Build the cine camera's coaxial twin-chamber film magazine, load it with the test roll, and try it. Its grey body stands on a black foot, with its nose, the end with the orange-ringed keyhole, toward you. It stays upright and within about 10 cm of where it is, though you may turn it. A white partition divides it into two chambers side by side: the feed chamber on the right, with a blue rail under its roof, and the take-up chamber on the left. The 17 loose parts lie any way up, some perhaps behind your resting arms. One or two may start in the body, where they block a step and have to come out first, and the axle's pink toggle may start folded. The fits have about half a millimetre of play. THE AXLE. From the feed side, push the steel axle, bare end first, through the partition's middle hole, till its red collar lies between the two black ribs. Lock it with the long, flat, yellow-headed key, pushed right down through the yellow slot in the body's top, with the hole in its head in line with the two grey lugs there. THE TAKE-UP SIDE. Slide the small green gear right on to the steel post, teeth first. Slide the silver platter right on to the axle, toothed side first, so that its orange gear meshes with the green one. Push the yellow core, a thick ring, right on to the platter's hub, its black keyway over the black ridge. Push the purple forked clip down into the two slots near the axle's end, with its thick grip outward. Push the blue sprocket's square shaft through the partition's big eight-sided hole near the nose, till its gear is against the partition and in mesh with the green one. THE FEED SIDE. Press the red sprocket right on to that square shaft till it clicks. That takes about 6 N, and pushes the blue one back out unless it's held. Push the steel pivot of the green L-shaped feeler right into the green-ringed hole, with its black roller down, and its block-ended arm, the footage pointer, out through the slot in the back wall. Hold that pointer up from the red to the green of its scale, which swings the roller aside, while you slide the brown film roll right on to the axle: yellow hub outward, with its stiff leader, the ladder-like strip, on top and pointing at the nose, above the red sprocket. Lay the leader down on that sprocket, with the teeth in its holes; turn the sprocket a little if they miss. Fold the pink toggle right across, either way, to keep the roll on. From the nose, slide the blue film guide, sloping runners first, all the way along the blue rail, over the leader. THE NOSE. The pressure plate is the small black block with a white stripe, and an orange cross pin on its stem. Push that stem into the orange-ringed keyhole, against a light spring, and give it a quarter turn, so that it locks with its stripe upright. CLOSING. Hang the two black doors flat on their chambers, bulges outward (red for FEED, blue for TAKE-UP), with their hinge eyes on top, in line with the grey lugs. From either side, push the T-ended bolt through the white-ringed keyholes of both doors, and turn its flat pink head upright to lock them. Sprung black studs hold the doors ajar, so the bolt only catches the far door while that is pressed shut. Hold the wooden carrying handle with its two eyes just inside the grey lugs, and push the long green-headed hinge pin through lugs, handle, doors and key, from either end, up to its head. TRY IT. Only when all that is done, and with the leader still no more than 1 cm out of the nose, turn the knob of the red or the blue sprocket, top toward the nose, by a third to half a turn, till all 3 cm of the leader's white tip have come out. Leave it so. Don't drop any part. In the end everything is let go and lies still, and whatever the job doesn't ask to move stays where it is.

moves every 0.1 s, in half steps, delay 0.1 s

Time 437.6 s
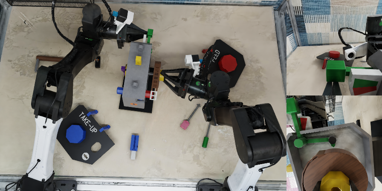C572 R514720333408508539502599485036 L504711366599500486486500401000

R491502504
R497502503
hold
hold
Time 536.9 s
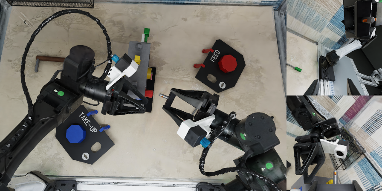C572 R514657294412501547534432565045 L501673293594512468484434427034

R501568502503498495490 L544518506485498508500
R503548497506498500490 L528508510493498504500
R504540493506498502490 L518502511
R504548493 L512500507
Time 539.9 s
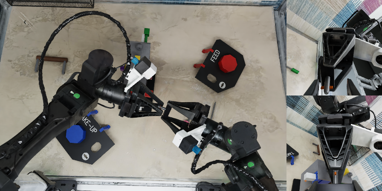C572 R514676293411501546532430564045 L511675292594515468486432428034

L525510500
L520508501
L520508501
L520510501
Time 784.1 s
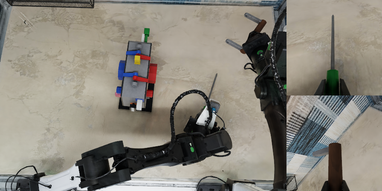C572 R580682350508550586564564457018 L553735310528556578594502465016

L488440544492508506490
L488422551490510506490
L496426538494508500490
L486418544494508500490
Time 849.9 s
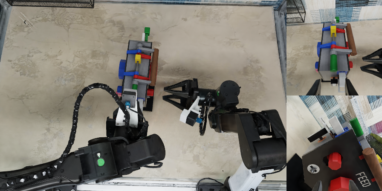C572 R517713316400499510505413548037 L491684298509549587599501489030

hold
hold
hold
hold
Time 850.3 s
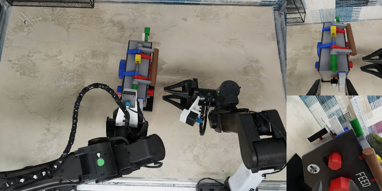C572 R517713316400499510505413548037 L491683298509549587599500489030

hold
hold
hold
hold
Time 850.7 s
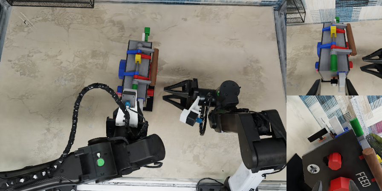C572 R517713316400499510505413548037 L491683298509549587599500489030

done
